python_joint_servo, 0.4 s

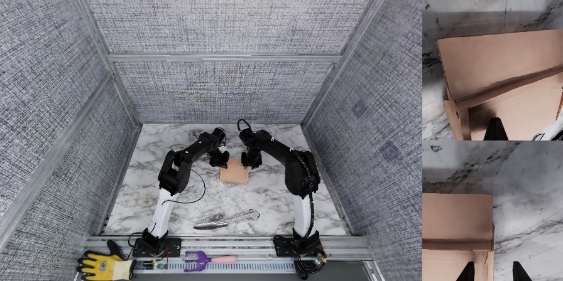R joints 24 122 99 -67 -1 32, 369 -134 52, -1 0 -100, -13 -99 0, 36. L joints -30 132 108 -56 28 -24, 377 -9 48, -9 -48 -87, -13 -86 49, 0. Camera -124 72 881, 64 0 -77, 0 -100 0
right.servo_j([0.426, 2.128, 1.729, -1.170, -0.009, 0.554])
right.gripper.move(0.036)
left.servo_j([-0.530, 2.297, 1.881, -0.974, 0.482, -0.422])
left.gripper.move(0.000)

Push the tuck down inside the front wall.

right.servo_j([0.424, 2.124, 1.714, -1.167, -0.013, 0.552])
left.servo_j([-0.530, 2.302, 1.883, -0.977, 0.477, -0.422])
